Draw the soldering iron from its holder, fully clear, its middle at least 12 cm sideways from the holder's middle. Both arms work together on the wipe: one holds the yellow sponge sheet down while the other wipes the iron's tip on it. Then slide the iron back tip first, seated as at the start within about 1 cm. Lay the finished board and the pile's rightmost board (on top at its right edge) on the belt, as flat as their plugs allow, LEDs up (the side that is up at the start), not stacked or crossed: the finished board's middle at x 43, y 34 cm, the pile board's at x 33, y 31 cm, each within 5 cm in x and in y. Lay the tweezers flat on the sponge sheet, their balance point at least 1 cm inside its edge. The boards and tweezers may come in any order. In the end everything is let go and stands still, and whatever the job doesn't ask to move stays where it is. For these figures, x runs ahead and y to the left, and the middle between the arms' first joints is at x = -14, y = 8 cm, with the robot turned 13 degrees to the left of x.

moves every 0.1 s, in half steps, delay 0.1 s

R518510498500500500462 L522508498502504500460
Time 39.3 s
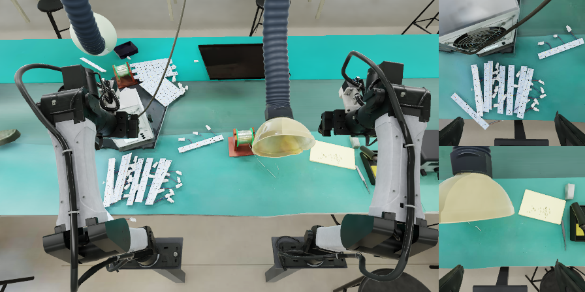C555 R579632357499589545600501500092 L426631355497589546600501503092

R536520495500500500462 L544516494504508500460
R552528493500498500482 L566518492508510499460
R554528493502492500500 L575512487512508499460
R552526493504490500500 L577512485512508497460
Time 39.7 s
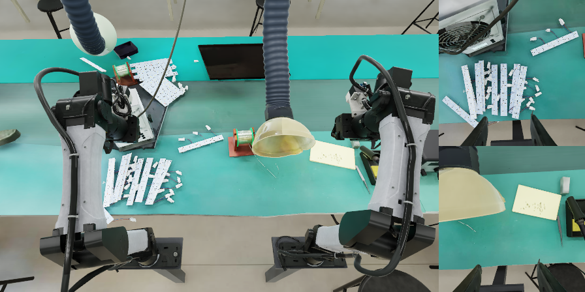C555 R587637356501590543600501496055 L434636354501589546600501496031

R530516497504488500500 L547506490510502497479
R532516497504488500500 L547508492508500497500
R542522498504488500500 L558512493510502499500
R556532497502490500500 L573518490510506497500
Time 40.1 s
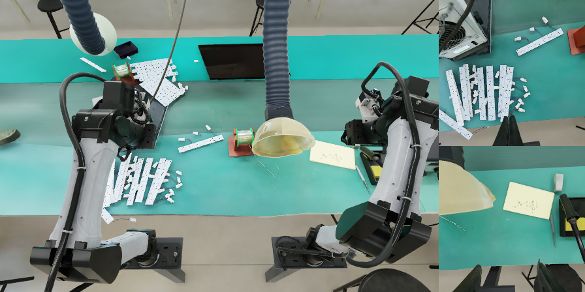C555 R595640354501590543600500497055 L445639353505587548599500489000

R536524501502490502500 L545508492510500497500
R536524501502488502500 L545508492510500497500
R544526500504488502500 L556510495512502497500
R558534499502490500500 L571516490510506497500
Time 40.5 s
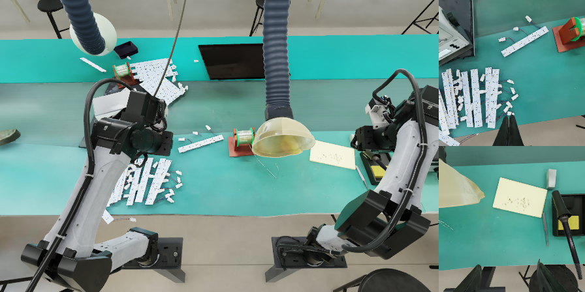C555 R603645353500591542600501498055 L456643351509586551599500483000

R538526501502490502500 L546510494508500497500
R536524501502490502500 L544510494510498497500
R544526500504490500500 L554510497512500497500
R558534499504492500500 L570516492512506497500
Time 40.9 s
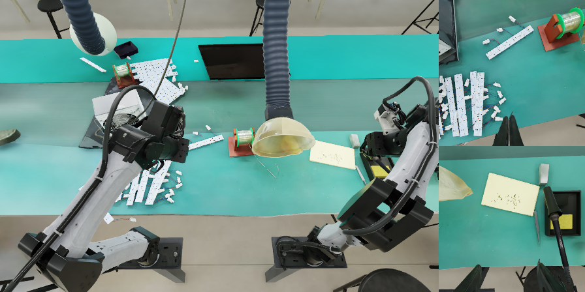C555 R612650352500591541600501499055 L467647350513584552597500477000

R540528499502492502500 L546508496508500497500
R538526499502490502500 L546512496508500497500
R546526500504490500500 L556516499508502497500
R560532501504492500500 L572526496508506497500
